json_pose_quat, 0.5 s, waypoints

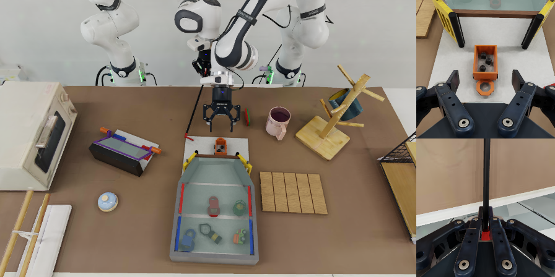R 122 -7 40, 14 -7 -99, -20 -98 4, 9. L 453 55 76, 77 -1 -64, -2 -100 0, 76. Camera 1060 -9 886, -58 1 -82, 1 100 1
{"right": {"position": [0.122, -0.007, 0.040], "rotation": [0.027, 0.992, -0.101, 0.076], "gripper": 0.009}, "left": {"position": [0.453, 0.055, 0.076], "rotation": [0.004, 0.905, -0.007, 0.426], "gripper": 0.076}}

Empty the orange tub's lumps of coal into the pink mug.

{"right": {"gripper": 0.000}, "left": {"position": [0.486, 0.055, 0.048], "rotation": [0.003, 0.906, -0.006, 0.424], "gripper": 0.075}}
